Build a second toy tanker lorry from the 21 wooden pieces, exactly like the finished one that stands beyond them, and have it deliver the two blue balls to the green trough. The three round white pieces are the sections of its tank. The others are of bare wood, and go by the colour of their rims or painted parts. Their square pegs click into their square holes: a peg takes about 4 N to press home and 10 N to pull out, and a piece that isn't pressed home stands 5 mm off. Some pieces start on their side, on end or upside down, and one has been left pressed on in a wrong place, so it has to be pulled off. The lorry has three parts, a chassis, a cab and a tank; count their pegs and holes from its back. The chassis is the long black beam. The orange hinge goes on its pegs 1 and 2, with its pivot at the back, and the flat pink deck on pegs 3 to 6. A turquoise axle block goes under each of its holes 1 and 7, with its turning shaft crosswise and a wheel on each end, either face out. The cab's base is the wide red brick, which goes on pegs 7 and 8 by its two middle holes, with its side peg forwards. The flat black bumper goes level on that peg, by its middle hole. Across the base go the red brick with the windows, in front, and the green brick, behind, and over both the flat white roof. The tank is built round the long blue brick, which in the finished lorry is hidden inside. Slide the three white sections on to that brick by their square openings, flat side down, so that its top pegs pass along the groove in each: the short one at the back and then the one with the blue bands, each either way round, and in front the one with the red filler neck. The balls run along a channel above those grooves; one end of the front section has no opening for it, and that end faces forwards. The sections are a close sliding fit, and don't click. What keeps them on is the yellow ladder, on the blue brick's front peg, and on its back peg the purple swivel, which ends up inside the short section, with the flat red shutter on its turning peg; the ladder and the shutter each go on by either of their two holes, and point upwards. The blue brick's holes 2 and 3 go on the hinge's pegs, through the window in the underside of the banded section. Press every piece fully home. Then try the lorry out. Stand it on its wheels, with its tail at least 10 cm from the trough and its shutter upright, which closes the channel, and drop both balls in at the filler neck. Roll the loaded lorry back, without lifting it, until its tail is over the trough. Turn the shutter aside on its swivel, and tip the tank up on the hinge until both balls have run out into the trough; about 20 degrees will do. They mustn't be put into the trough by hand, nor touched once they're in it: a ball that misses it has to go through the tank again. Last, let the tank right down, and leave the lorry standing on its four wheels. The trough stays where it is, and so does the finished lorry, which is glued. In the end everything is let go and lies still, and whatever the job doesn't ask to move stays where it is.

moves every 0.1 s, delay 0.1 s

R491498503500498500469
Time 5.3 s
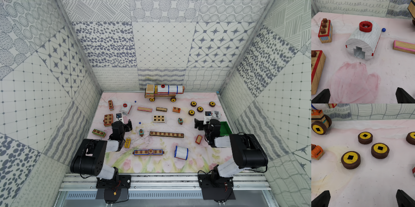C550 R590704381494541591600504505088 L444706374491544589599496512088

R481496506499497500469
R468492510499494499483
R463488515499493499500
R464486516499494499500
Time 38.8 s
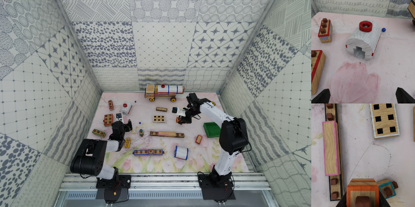C550 R545697368452587506515502599031 L444706374491544589599496512088

R500506472505495502490
R502512476505495502490
R504518472503495501490
R501512479503495502490
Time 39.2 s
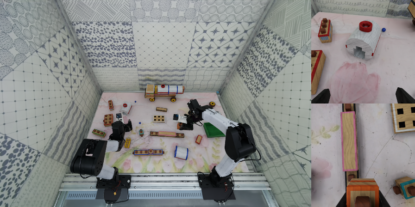C550 R547702356452588503512503599031 L444706374491544589599496512088

R498511489505496502490
R497511494505496502490
R497512495504496502490
R497510496504496502490
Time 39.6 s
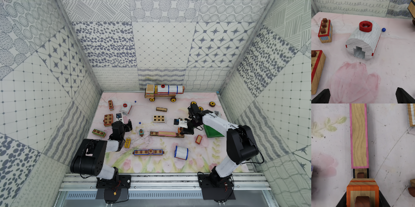C550 R548706353452588503510502599031 L444706374491544589599496512088

R497507496503497502490
R497507496502497502490
R497508496502497502490
R497510495502497501490
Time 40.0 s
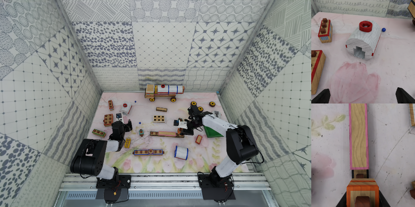C550 R548708353451587505510499600031 L444706374491544589599496512088

R497512494501496501490
R496512494501496501490
R497510495500497501490
R498509494
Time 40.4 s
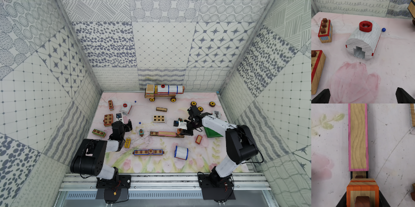C550 R547710353451587506509498600031 L444706374491544589599496512088

R498507494
R498506493
R498506493
R498505494
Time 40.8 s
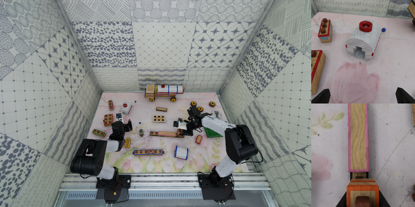C550 R547710353451587506508498600031 L444706374491544589599496512088

R498502496
R498501498
R499500499
hold
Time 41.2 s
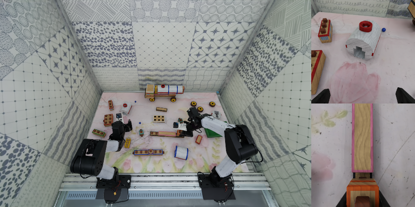C550 R547711352451587505507499600031 L444706374491544589599496512088

hold
hold
hold
hold
